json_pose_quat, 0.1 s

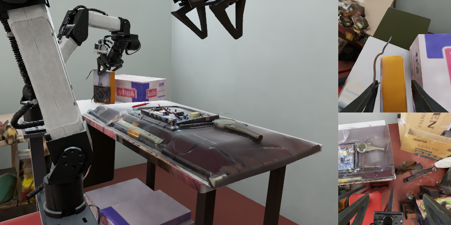R 280 -352 307, 49 1 -87, 2 -100 0, 94. L 339 596 139, -31 52 -79, 87 49 -2, 60. Camera -66 -819 296, 45 86 -24, 88 -47 0
{"right": {"position": [0.280, -0.352, 0.307], "rotation": [0.001, -0.968, -0.010, -0.252], "gripper": 0.094}, "left": {"position": [0.339, 0.596, 0.139], "rotation": [0.282, -0.482, -0.815, -0.154], "gripper": 0.060}}

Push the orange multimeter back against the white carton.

{"left": {"position": [0.350, 0.597, 0.129], "rotation": [0.270, -0.483, -0.819, -0.150], "gripper": 0.061}}
